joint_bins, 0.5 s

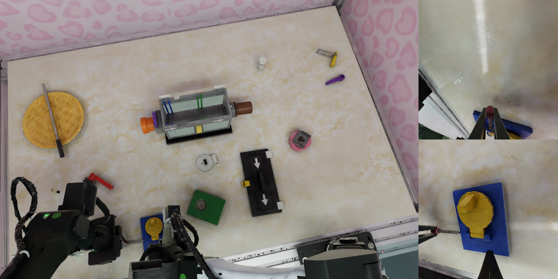R joints 81 116 75 -27 14 90, 110 130 34, 28 32 -90, -15 -92 -37, 0. L joints -8 83 35 -54 17 -97, 137 234 24, -25 -25 -93, 97 -3 -25, 8. Camera 156 3 767, 27 -6 -96, -21 -98 0

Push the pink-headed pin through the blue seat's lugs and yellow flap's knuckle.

128 130 125 130 127 127 0 128 128 128 128 128 128 0
